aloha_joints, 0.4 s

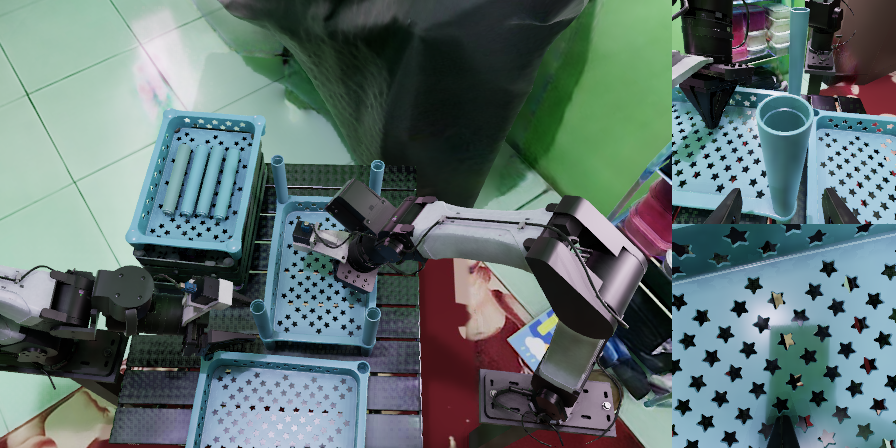R joints 60 102 61 -27 -9 -19, 174 -48 48, 6 41 -91, 99 -17 -2, 0. L joints -83 60 12 28 -2 -1, 44 76 130, 14 -93 -33, -99 -15 0, 52. Camera -223 -80 950, 48 4 -88, 10 -99 1
[-1.450, 1.048, 0.212, 0.496, -0.026, -0.013, 0.54, 1.047, 1.774, 1.062, -0.464, -0.153, -0.326, 0.00]

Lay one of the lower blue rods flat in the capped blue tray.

[-1.450, 1.032, 0.231, 0.607, -0.038, -0.011, 0.55, 1.047, 1.801, 1.039, -0.513, -0.143, -0.328, 0.00]
